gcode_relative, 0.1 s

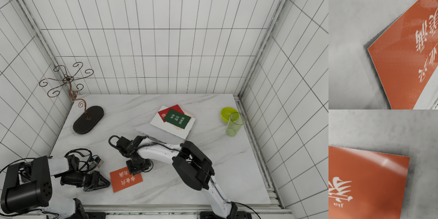R 207 76 21, -5 11 -99, 43 -90 -12, 30. L 150 221 14, 2 -78 -63, 4 -63 78, 9. Camera -116 -53 876, 65 0 -76, 0 -100 0

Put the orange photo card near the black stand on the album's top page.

T1 G91 G1 X-0.9 Y-1.1 Z-1.9 A-0.3 B0.2 C0.0 S31.1
T2 G91 G1 X0.5 Y-0.9 Z-0.7 A0.3 B-0.2 C0.0 S8.4
